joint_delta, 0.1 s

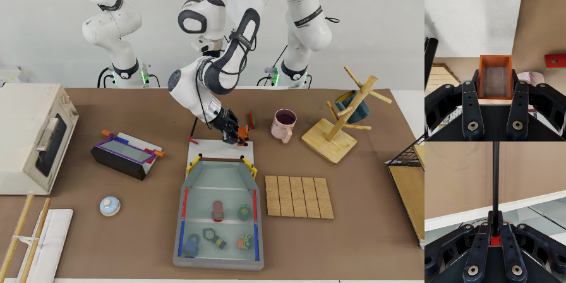R joints 36 -11 40 -149 -6 140 93, 122 -7 40, 14 -7 -99, -20 -98 4, 9. L joints -74 28 26 -100 21 99 42, 463 112 73, 6 66 -75, -100 8 -1, 43. Camera 1060 -9 886, -58 1 -82, 1 100 1

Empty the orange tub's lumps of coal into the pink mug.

R500500500500500500500491 L513521494521476506507460
